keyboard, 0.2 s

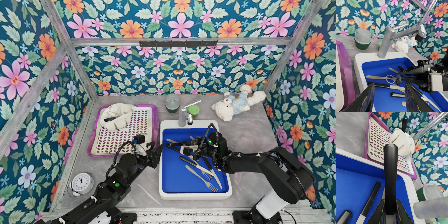R 67 777 419, -85 32 42, 12 -66 74, 15. L -51 697 371, 57 16 80, 79 -37 -49, 45. Camera 892, -1 78 63, 100 1 0

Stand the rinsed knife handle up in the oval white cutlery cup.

R> r3 i1 x15 L> d21 f9 w1 i1 e2
